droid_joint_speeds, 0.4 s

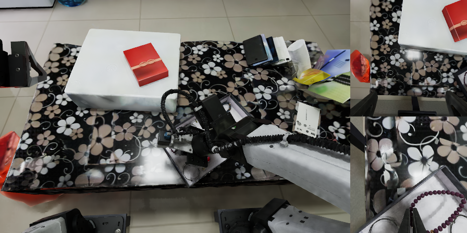R joints 31 80 35 -23 -27 -48, 195 -23 51, 6 56 -82, 100 -10 0, 4. L joints 14 77 98 -84 6 10, 273 280 313, 45 1 -89, 4 -100 1, 94. Camera 52 0 566, 46 -3 -89, -4 -100 2

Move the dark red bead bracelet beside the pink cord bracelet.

[-0.21, -0.23, -0.10, 0.04, 0.16, 0.39, 1.00, 0.00, 0.00, 0.00, 0.00, 0.00, 0.00, 0.00]
